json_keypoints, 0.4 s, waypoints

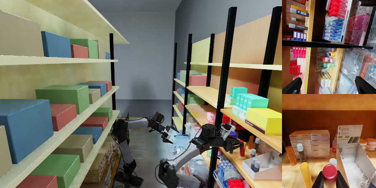R 93 -437 119, 22 -98 1, -98 -22 0, 21. L 224 -53 15, 7 -90 -43, -31 39 -87, 92. Camera -841 -213 574, 91 37 -21, 38 -93 0
{"right": {"points": [66.7, -320.2, 117.1, 113.0, -432.8, 118.5, 73.1, -441.8, 118.6]}, "left": {"points": [215.5, 55.3, 65.8, 206.4, -31.2, -33.9, 240.8, -74.6, 63.1]}}

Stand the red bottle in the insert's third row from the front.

{"right": {"points": [63.2, -321.6, 146.1, 48.2, -439.7, 164.0, 29.0, -436.3, 159.3]}, "left": {"points": [215.4, 55.3, 65.8, 206.3, -31.2, -33.9, 240.8, -74.5, 63.0]}}
